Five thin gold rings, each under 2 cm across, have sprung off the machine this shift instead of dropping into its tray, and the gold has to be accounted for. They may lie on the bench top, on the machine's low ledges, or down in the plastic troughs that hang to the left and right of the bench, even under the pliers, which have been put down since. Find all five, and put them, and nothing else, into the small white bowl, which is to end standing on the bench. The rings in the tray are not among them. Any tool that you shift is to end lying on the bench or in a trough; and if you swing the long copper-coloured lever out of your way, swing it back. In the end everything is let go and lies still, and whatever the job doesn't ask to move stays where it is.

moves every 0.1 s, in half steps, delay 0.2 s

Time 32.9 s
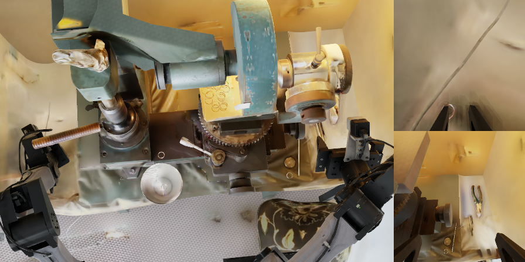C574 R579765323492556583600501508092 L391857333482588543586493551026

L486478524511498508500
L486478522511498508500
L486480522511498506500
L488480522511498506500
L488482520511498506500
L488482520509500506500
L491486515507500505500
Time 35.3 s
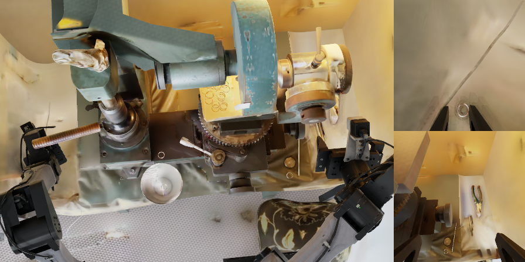C574 R579765323492556583600501508092 L387853332469587538585508552026

L513504494492504499500
L511504496494504499500
L507504495
L503502496
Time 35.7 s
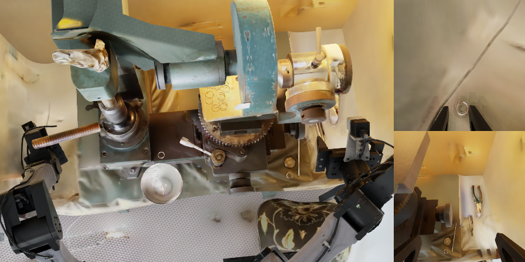C574 R579765323492556583600501508092 L388854332469588536586509551026

hold
hold
hold
hold
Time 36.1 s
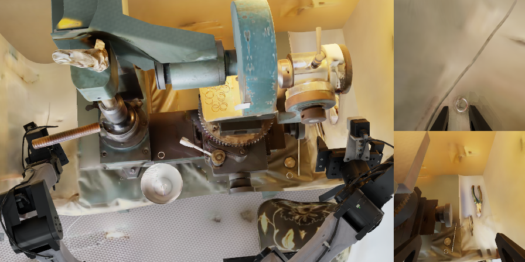C574 R579765323492556583600501508092 L389854331470589535586510550026

L503504505490522510500
L505508507478544523500
L505510507475552526500
L506518499473550526500
L502530488477532516500
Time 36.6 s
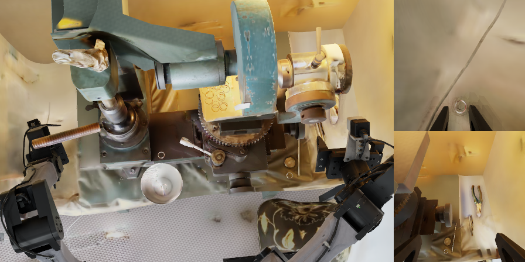C574 R579765323492556583600501508092 L389853333469588535591517539026

L501538484482518509500
L501542484487508504500
L501546484490504500500
L502546486492502499500
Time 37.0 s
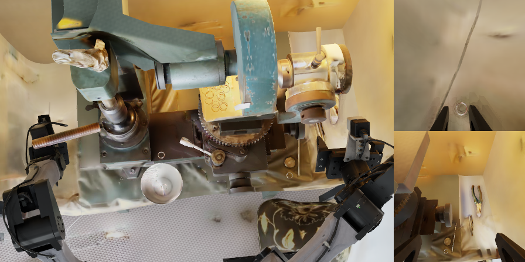C574 R579765323492556583600501508092 L389852334466587535594527522026

L502544488494502499500
L502540490
L502534490
L502532490
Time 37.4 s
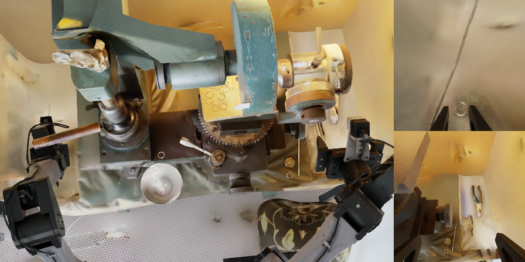C574 R579765323492556583600501508092 L389854333466588533594528520026

L502532490
L502532490
L502532488
L502528488
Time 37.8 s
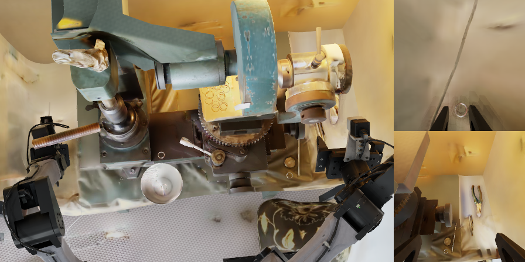C574 R579765323492556583600501508092 L389855333466588533594528520026

L502520488
L502514490
L504512490
L504512489495500495500
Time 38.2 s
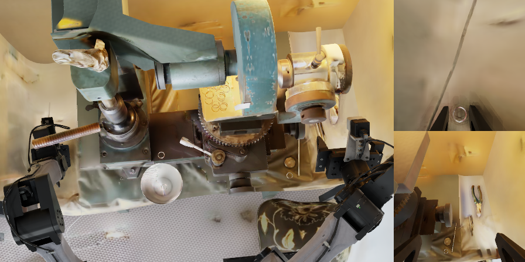C574 R579765323492556583600501508092 L389857333466588533594529520026

L506512489495500495500
L506512489495500495500
L506510489494500497500
L506510489494500497500
L504510489494500497500
L504510489494500497500
L504510489494500497500
L506510491
L506508491
L505508493
L503508492
L504508490
L504508490
L503508492
L504508490
L503508492
L505508493
L503500496
L500490498
L497488495496500497495
L493486493496500497495
L493488495496500497494
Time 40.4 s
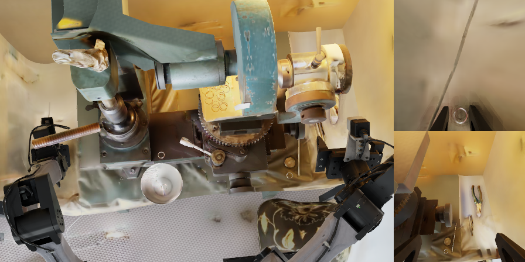C574 R579765323492556583600501508092 L389857333465588533593529520025

L490488496498500500494
L492488501500500500494
L492492501502500500494
L492496501502500500495
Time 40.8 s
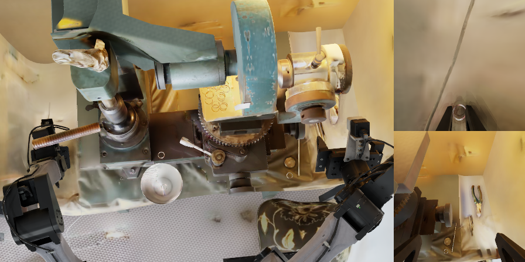C574 R579765323492556583600501508092 L389858332467589531594528519016

L494498499
L496502497
L495502495
L495502493
